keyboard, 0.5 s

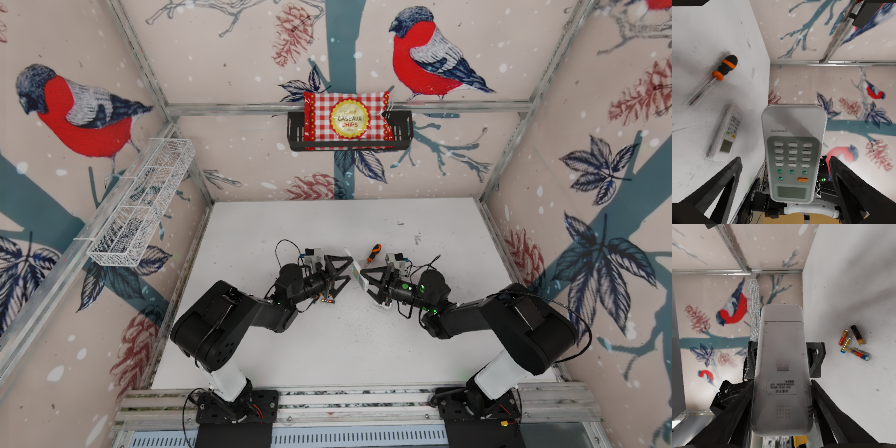R 75 713 399, -93 3 37, 1 100 -3, 56. L 32 721 431, 88 7 48, 5 -100 6, 89. Camera 875, 0 77 64, 100 0 0

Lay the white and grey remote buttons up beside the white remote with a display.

R> r1 w1 x16 L> d1 f1
